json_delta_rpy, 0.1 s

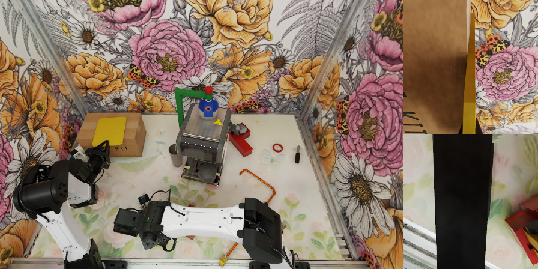R 97 94 115, 22 12 -97, 48 -88 0, 14. L 438 352 142, 99 -17 0, 0 0 100, 5. Camera -124 -52 883, 64 1 -77, 1 -100 -1

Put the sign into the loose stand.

{"right": {"position": {"x": 2.4, "y": 0.7, "z": 11.5}, "rotation": {"roll": 0.5, "pitch": -0.1, "yaw": 1.1}, "grip": 0.00}, "left": {"position": {"x": -3.4, "y": 0.6, "z": 4.8}, "grip": 0.00}}
